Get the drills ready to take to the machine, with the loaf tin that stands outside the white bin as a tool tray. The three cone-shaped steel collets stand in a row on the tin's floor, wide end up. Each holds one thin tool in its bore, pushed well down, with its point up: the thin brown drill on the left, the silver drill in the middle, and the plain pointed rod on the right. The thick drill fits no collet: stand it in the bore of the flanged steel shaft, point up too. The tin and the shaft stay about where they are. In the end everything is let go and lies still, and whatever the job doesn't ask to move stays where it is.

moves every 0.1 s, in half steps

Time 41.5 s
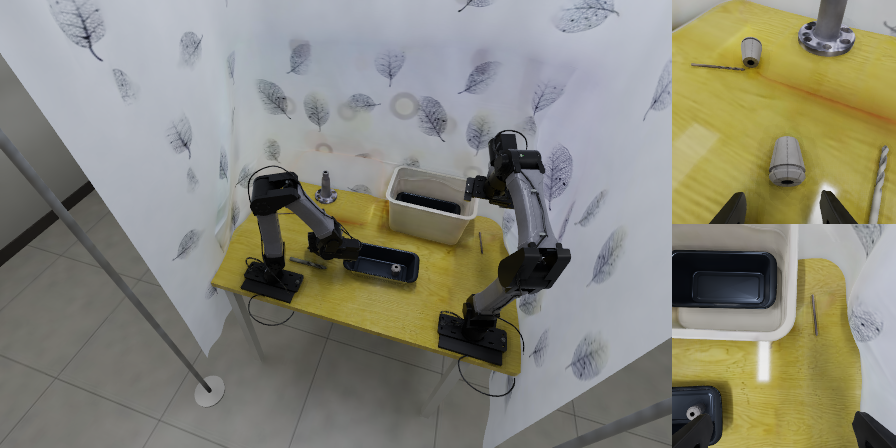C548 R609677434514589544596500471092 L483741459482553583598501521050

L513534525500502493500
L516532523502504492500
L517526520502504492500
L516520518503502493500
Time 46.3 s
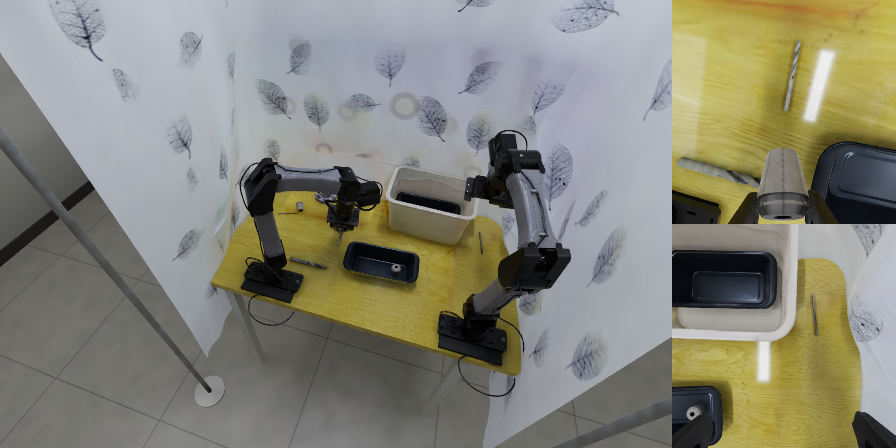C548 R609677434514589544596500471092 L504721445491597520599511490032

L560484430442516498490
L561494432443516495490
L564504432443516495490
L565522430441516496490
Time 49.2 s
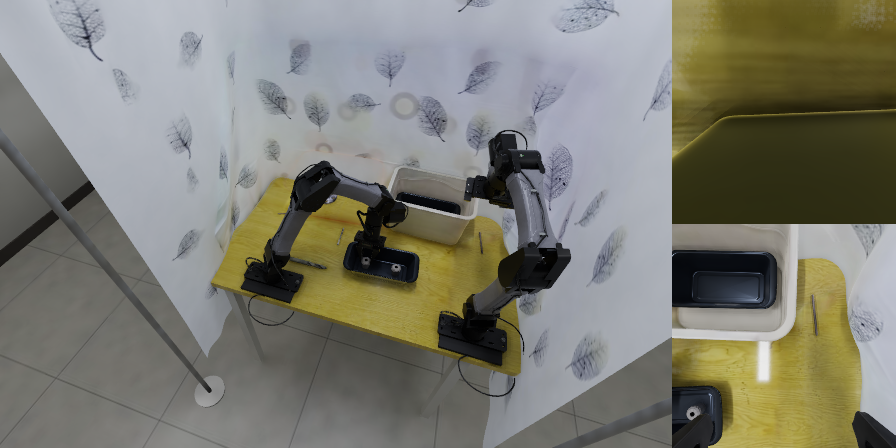C548 R609677434514589544596500471092 L525744427487592463595501469032

L500500493
hold
hold
L501496502
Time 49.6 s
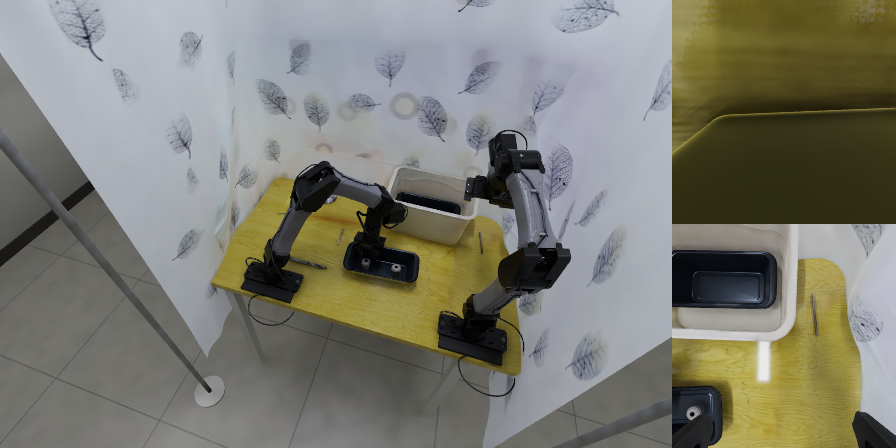C548 R609677434514589544596500471092 L525745427488592462595500469032

L499496503
L499496503
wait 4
L501498502500500500519
L501498502500500500519
L501498502500500500517
hold
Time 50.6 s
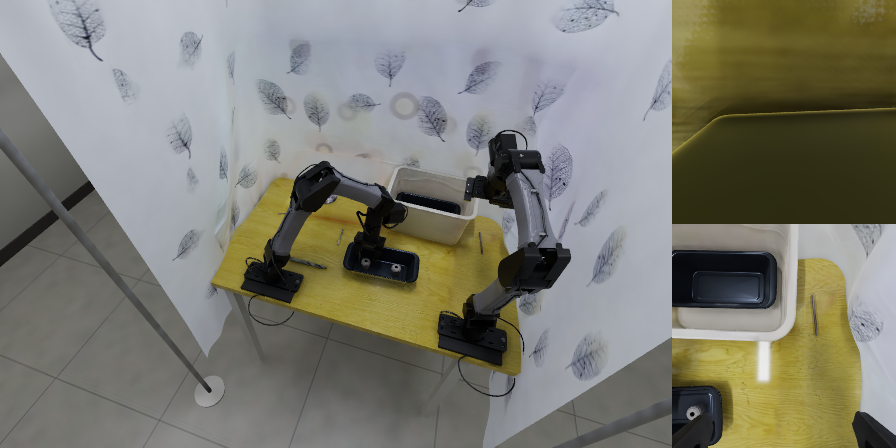C548 R609677434514589544596500471092 L525745427488592462595500469049

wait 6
L500486500
L499476498
L494446501501492497500
L489420505501484494500
L467402527503476486500
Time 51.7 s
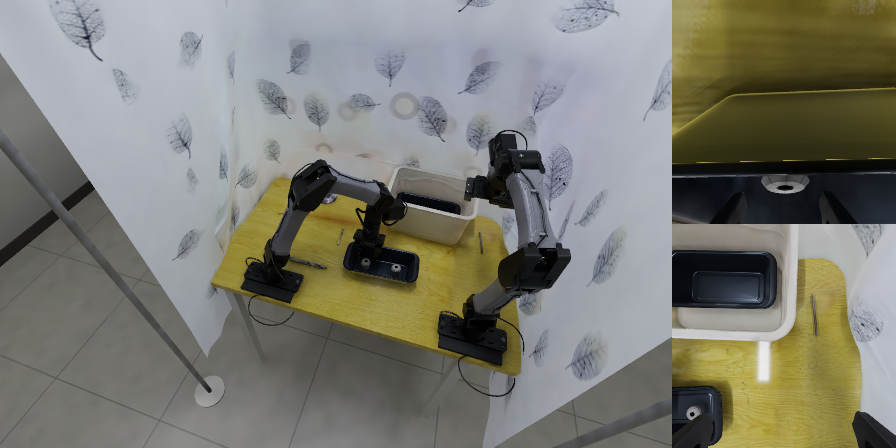C548 R609677434514589544596500471092 L524739427490592462596499472049

L449398550503472482500
L432426565502474485500
L418462562499480494500
L421488551497490499500
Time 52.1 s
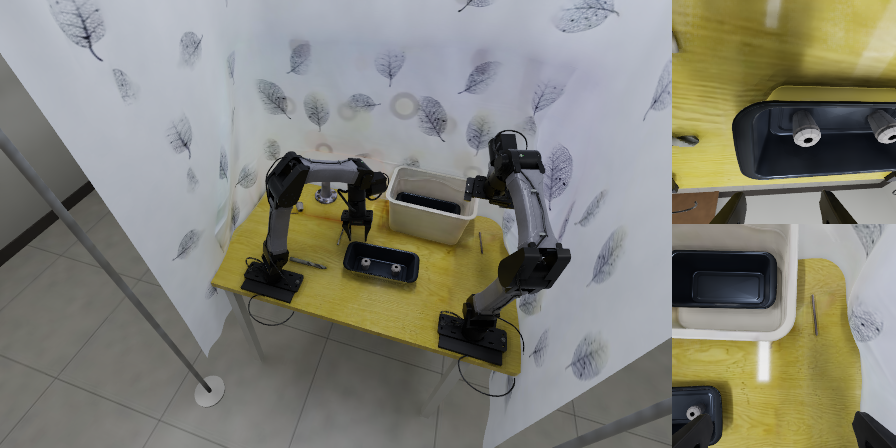C548 R609677434514589544596500471092 L516726439506593465599489487049

L425496551496494498500
L429494553499496494500
L429492556500496493500
L429494553500496493500
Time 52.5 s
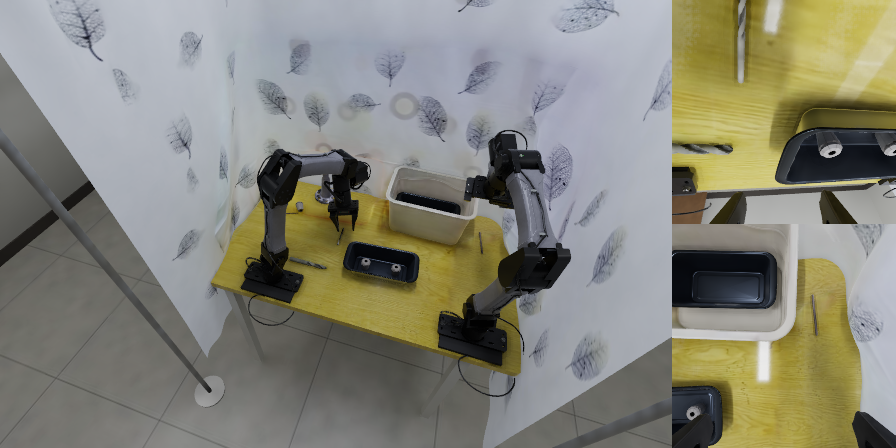C548 R609677434514589544596500471092 L506725450511593465599486495049

L429498553499496494500
L428500551499496494500
L428502551499494494496
L430502550500494493500
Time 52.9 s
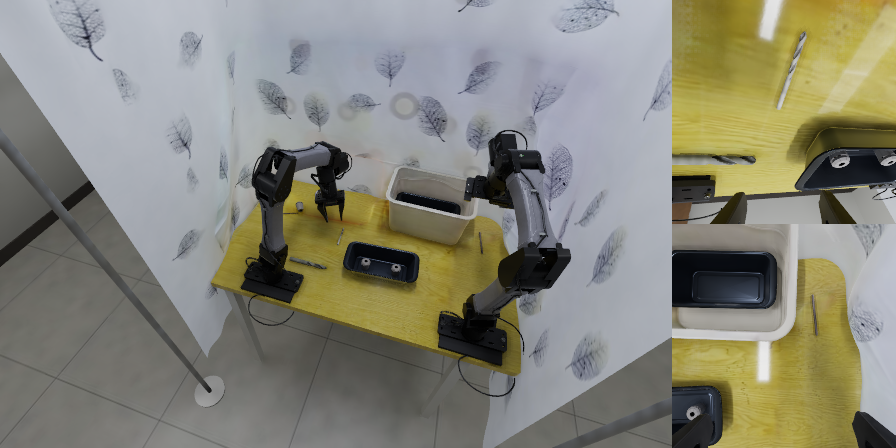C548 R609677434514589544596500471092 L496724461517593467598483503048

L433502551499492491500
L435502552499490491500
L439504554498490489500
L446504557498488489500
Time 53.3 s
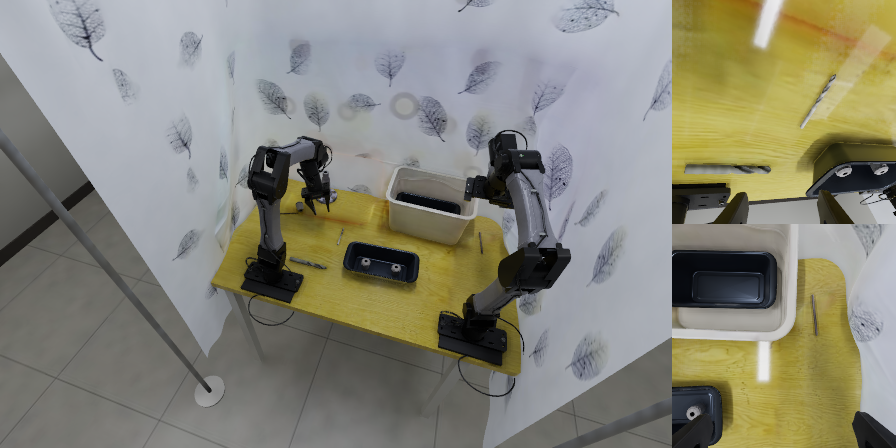C548 R609677434514589544596500471092 L485724470524592470597478512046

L448504560498492489500
L446506564498496492500
L443506561497498495500
L446514561
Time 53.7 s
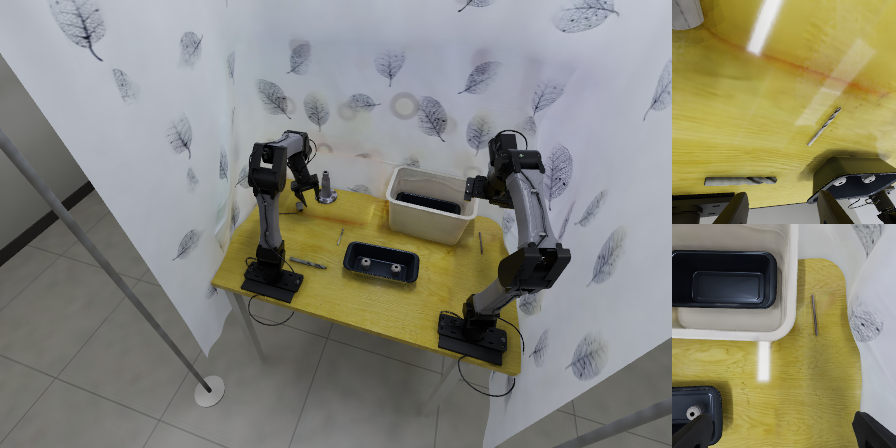C548 R609677434514589544596500471092 L476724482530592473595475519046

L448522560496504498500
L450530564497506499500
L446538561
L446540557497506502500
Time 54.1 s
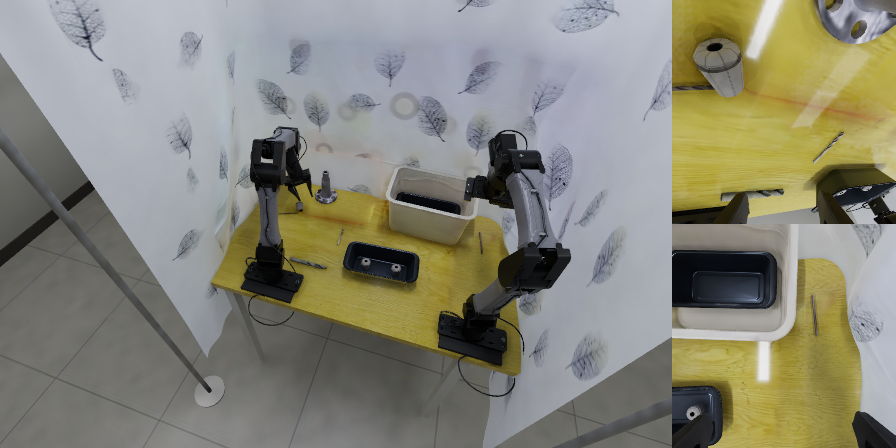C548 R609677434514589544596500471092 L469727493532591473594473520046

L447540547495506503500
L457534533495506503500
L464532525495504503500
L472530520495504503500
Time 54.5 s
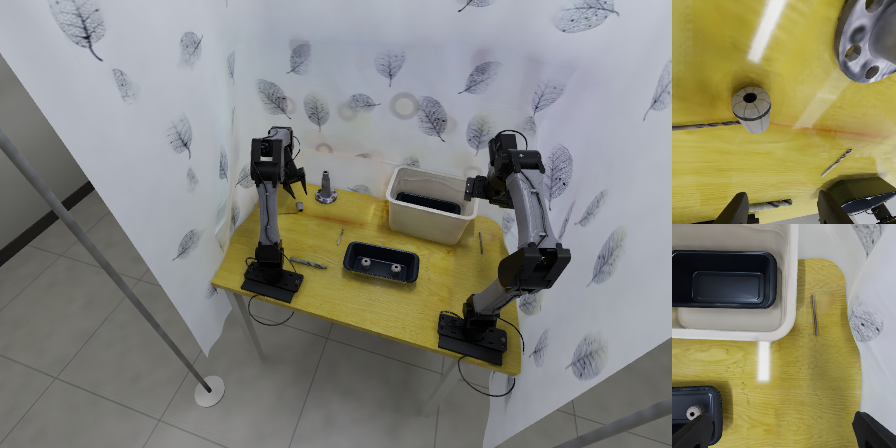C548 R609677434514589544596500471092 L463731500532591474594472520046

L474532518496502505500
L474532516496502505500
L477530512496502505500
L479528515
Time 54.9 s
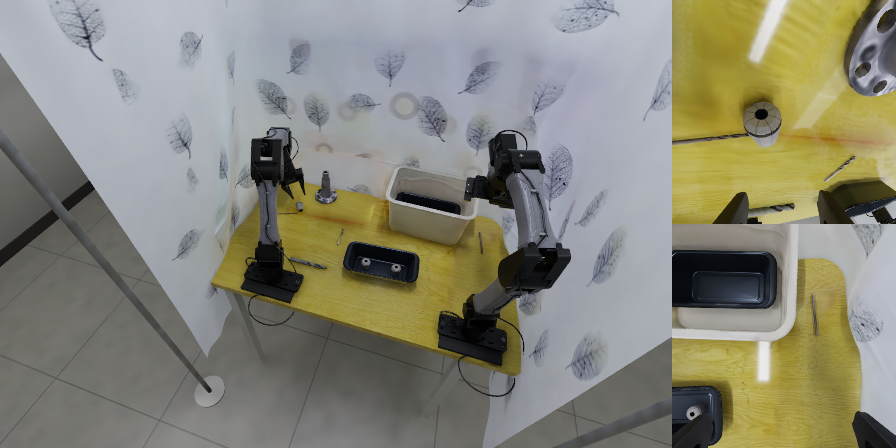C548 R609677434514589544596500471092 L462733502532591473594473521046

L479528515
L479528515498500504500
L479528515
L480526513
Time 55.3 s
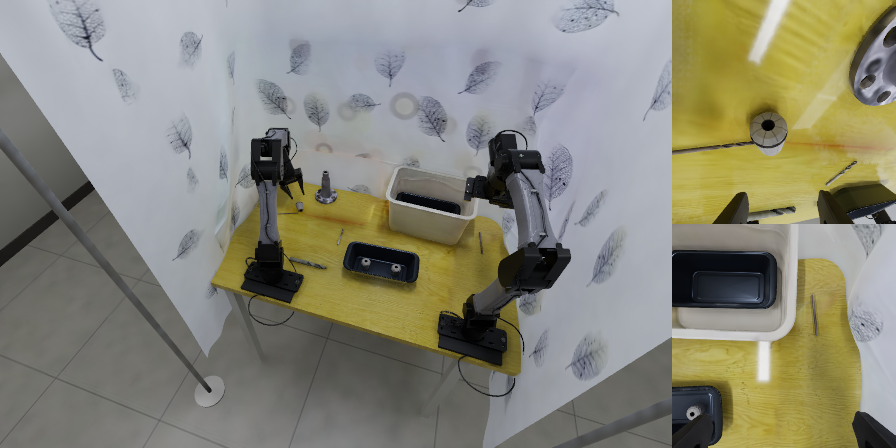C548 R609677434514589544596500471092 L460735504532591473594473522046

L483522510
L487520506
L488520507
L487520506
L487520506
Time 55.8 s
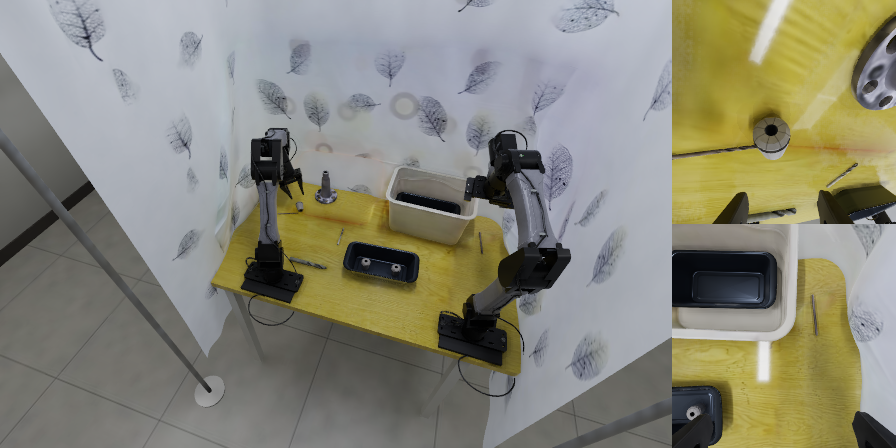C548 R609677434514589544596500471092 L460736504532591473594473522046

L489518505
L491510505
L496504505
L500500504
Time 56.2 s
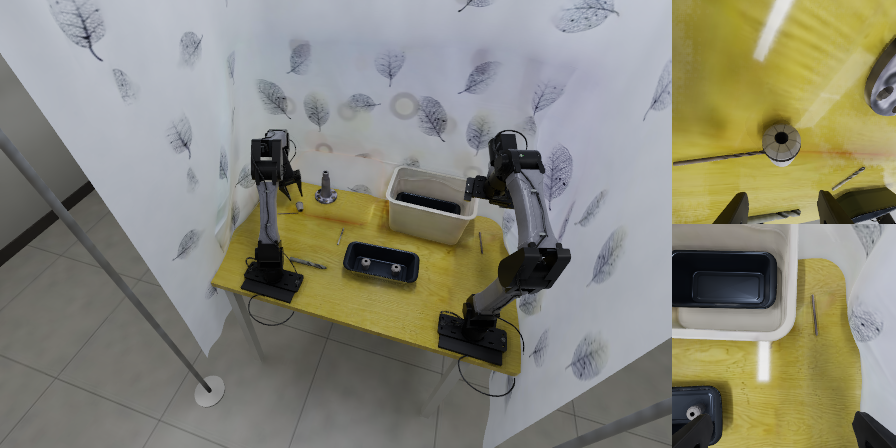C548 R609677434514589544596500471092 L458738504531591471594475521046

hold
hold
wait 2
L505512504
L509522506
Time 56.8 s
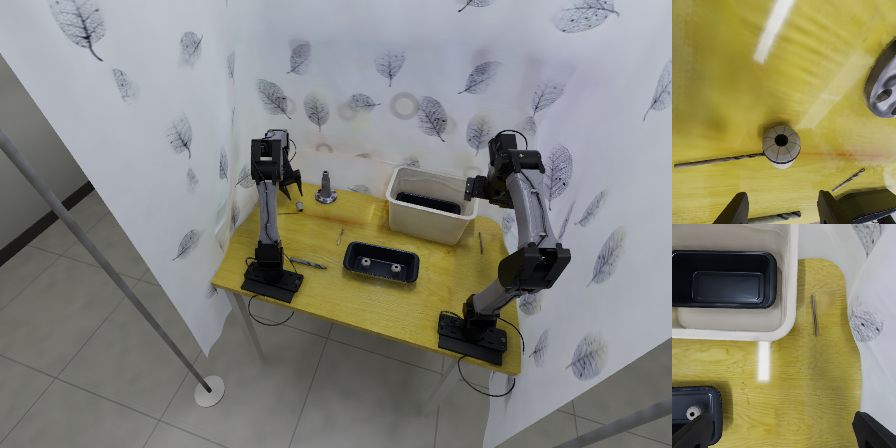C548 R609677434514589544596500471092 L458738505531591473594475521046

L509534504
L511542498
L510536494
L510536486
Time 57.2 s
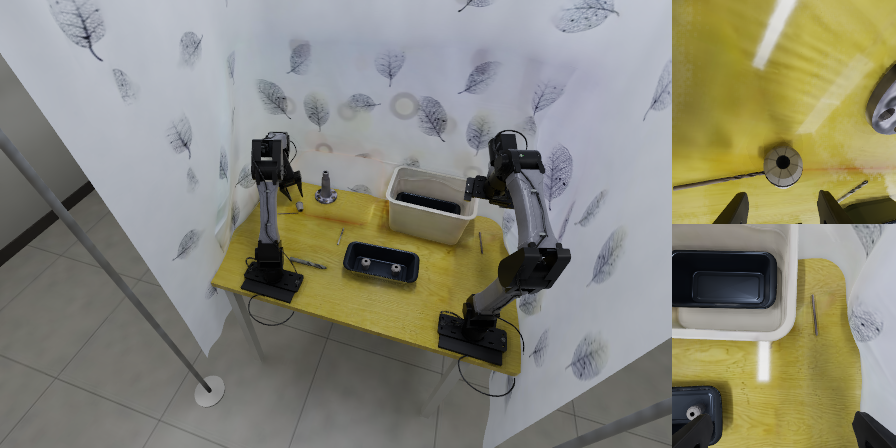C548 R609677434514589544596500471092 L458741507531592475594474520046

L512534485
L515534482494498499500
L514528484494498499500
L516528483493498500500
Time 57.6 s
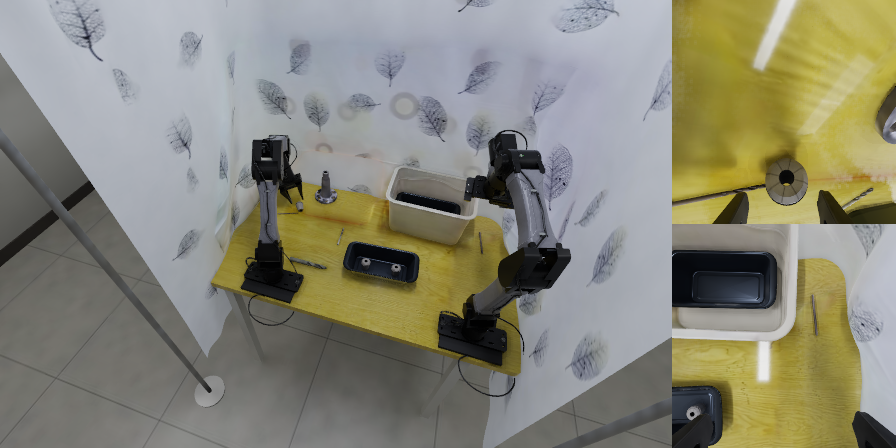C548 R609677434514589544596500471092 L459744507530592475595474520046

L516526483493498500500
L516530481490498499500
L516532476490498499500
L513526480490498499500
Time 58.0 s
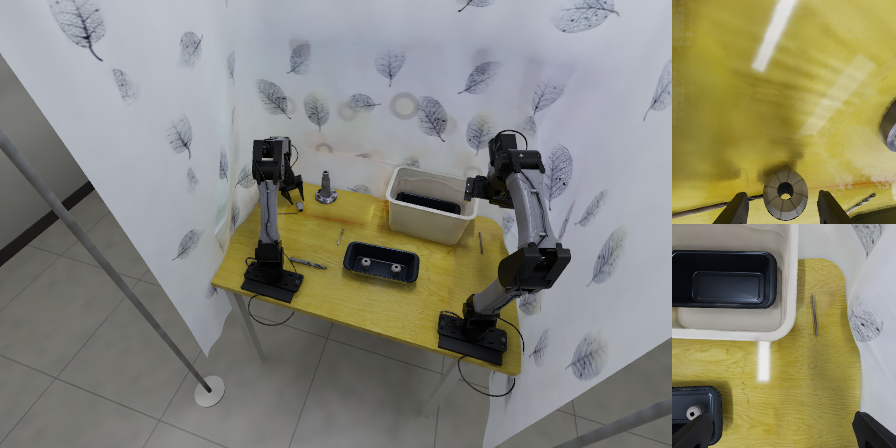C548 R609677434514589544596500471092 L459747507530592475595474519046

L513520480490498499500
L513516483493496500500
L511514484493496500500
L510512482493496500500
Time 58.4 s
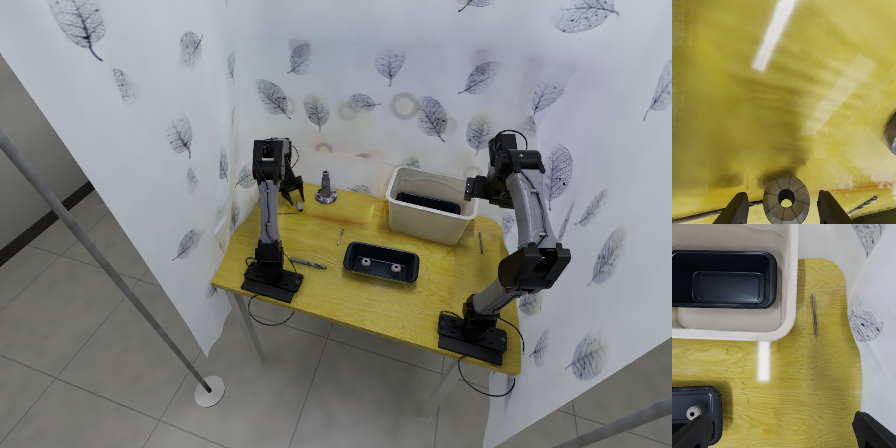C548 R609677434514589544596500471092 L460748507530592475595474519046

L512510481492498498500
L510508482493498500500
L508504490
L506502494
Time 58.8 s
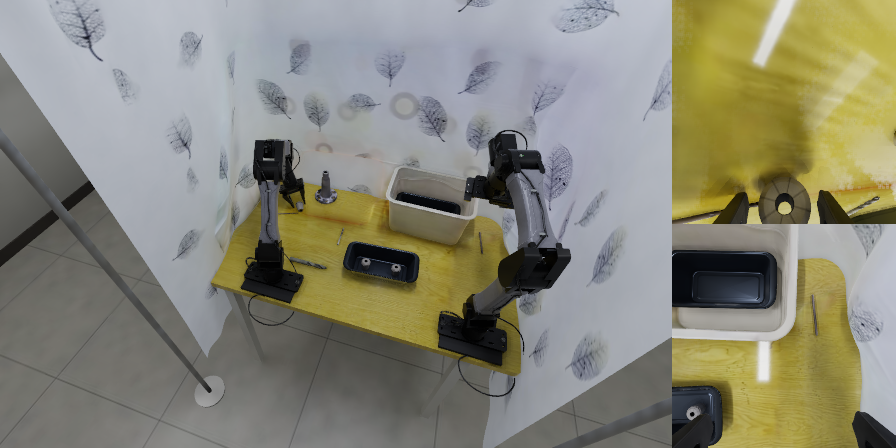C548 R609677434514589544596500471092 L461749505530591472595475521046

hold
hold
hold
L502500499501500497460
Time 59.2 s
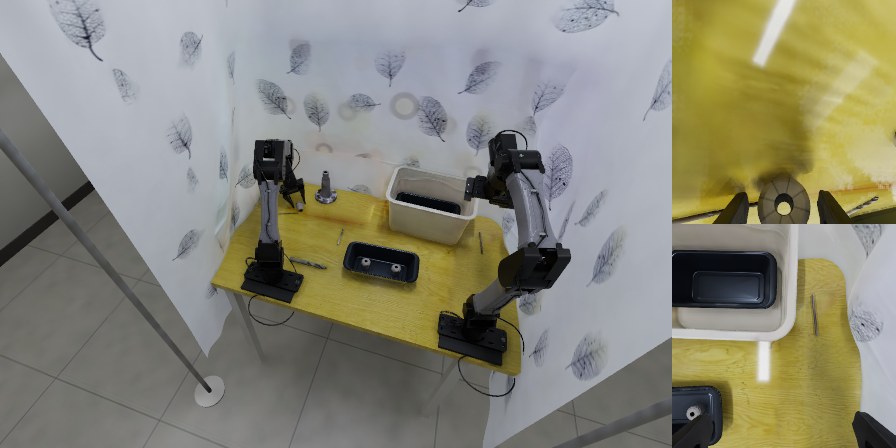C548 R609677434514589544596500471092 L461749505530591472595475521039

L500500500501500497460
L500500500499500498470
L500500500499500498469
L500500500499500498469
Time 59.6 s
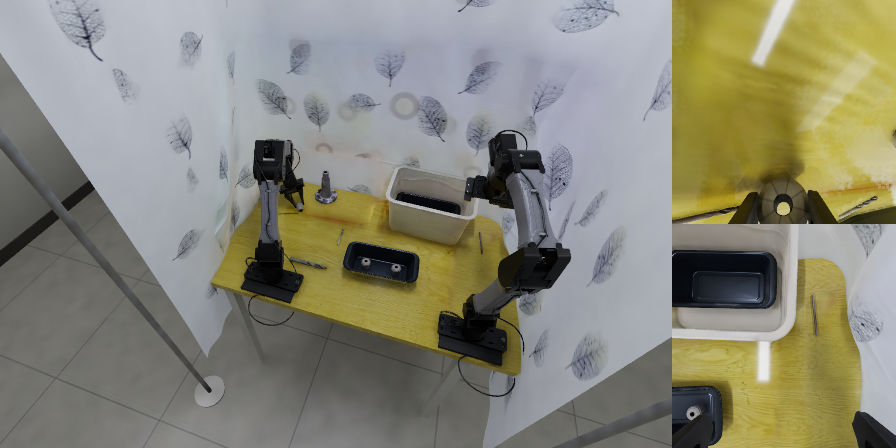C548 R609677434514589544596500471092 L461749505531591472594475521032

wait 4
L500488500503502501490
L499478498
L507466493515502502490
L515454486527502502490
L533442470538502505490
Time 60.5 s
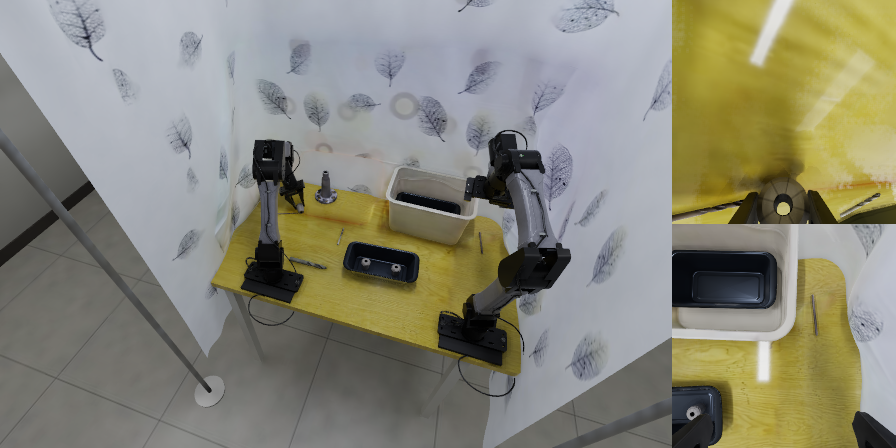C548 R609677434514589544596500471092 L462748500531591473594474520032

L549432470549500507490
L548430487551498506490
L546436491554496507490
L541448491552494508490
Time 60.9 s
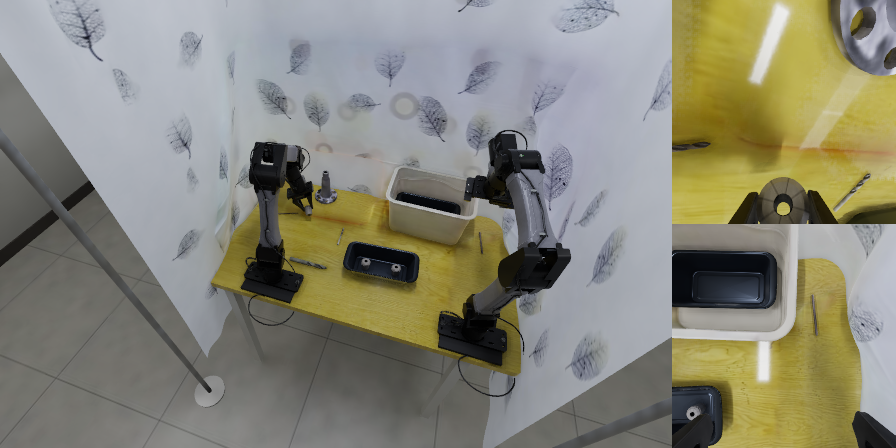C548 R609677434514589544596500471092 L471742491529595488595472513032

L540456478548492510490
L546454476550492509490
L548452480554492507490
L547452481554490507490
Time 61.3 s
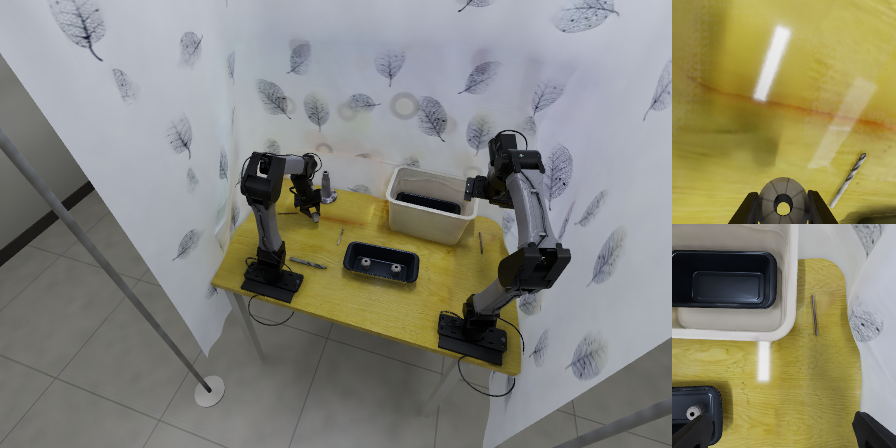C548 R609677434514589544596500471092 L480739479525597501597475507032

L547454481555488506490
L548456482557488505490
L546458483558486502490
L543456483559486501490
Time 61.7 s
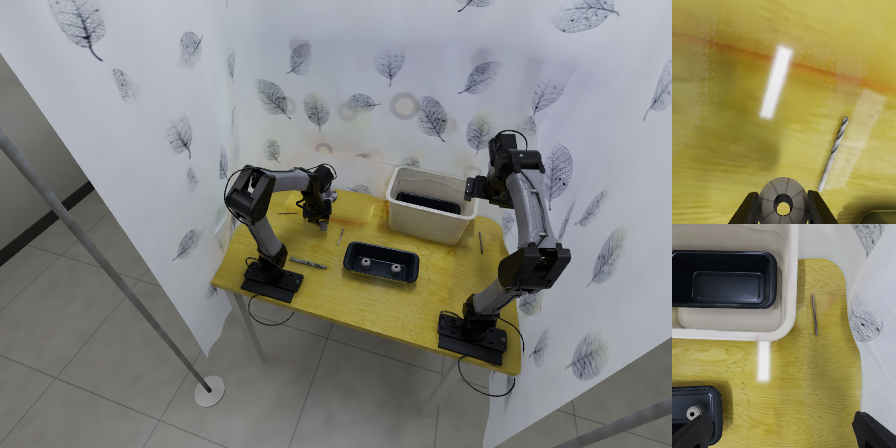C548 R609677434514589544596500471092 L488737467521597515598479499032

L544454484563488499490
L536454497559486497490
L529450498564488493490
L525446494569488493490
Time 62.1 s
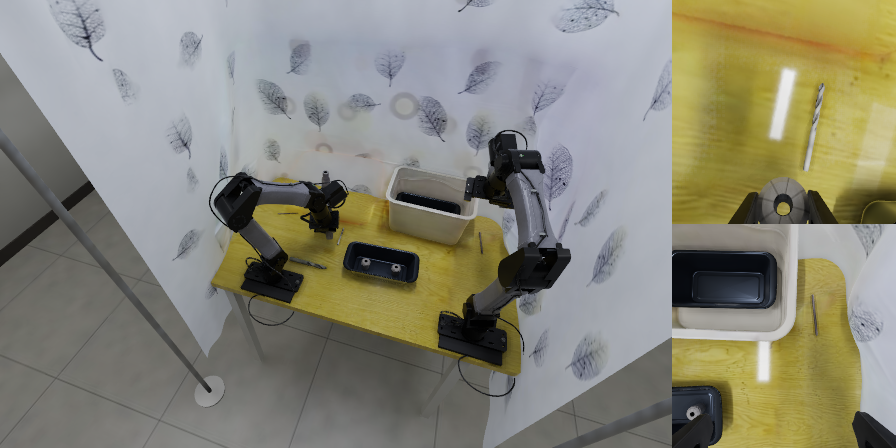C548 R609677434514589544596500471092 L493737457518593532598485489032

L518442487574490490490
L513436487575488484490
L509440492575486480490
L510444489575486477490
